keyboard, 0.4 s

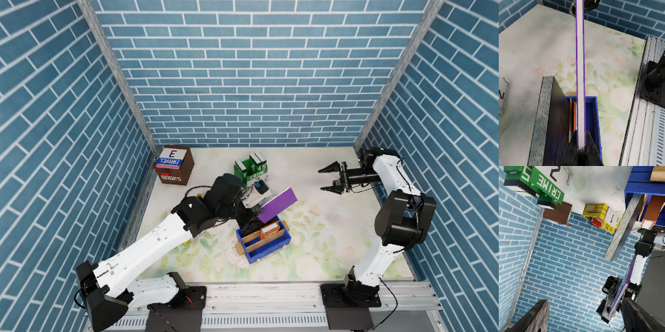R 279 640 474, -93 35 11, 1 34 -94, 64. L 41 613 331, 74 60 31, 43 -7 -90, 6. Camera 895, 1 76 65, 100 -1 0

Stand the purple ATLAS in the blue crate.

L> a15 f34 s13 k4 q1 j6 x6
